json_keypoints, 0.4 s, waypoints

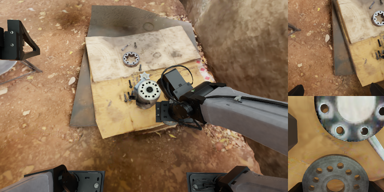R 234 -94 31, 22 6 -97, 0 -100 -6, 84. L 274 285 321, 48 0 -88, 1 -100 0, 92. Camera 56 0 547, 44 2 -90, 1 -100 -1
{"right": {"points": [206.9, -101.1, 147.5, 233.8, -41.9, 34.0, 233.7, -145.6, 27.4]}, "left": {"points": [216.6, 285.0, 425.9, 274.8, 229.5, 320.7, 273.9, 341.5, 320.7]}}

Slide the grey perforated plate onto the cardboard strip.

{"right": {"points": [209.2, -97.0, 145.9, 238.3, -43.2, 33.4, 238.2, -132.4, 26.3]}}
